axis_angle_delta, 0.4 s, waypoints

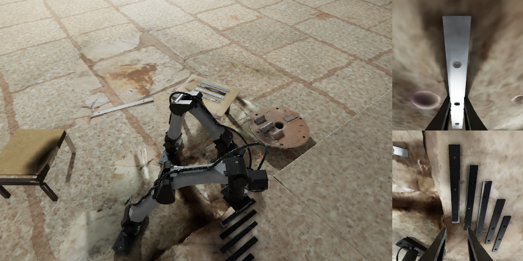R 403 -83 188, 7 1 -100, 82 -57 5, 33. L 292 182 13, 0 0 -100, -74 -67 0, 21. Camera 408 -583 1112, -21 66 -72, 95 31 0

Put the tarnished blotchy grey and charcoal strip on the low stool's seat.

right position: 0.1 0.0 0.2; rotation: 0.10 -0.77 -0.63 0.3; gripper: 3.3
left gripper: 0.0
